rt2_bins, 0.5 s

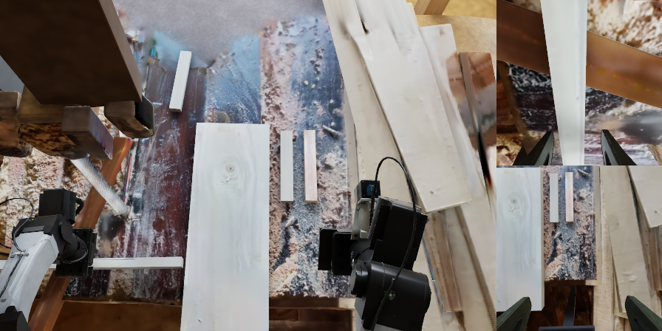R 273 -279 311, 46 -1 -89, -1 -100 1, 92. L 276 268 45, -2 -1 -100, 100 5 -2, 46. Camera 91 -101 1076, 38 1 -92, 3 -100 0

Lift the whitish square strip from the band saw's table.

0 128 128 128 128 128 128 0 128 128 117 128 128 128 131
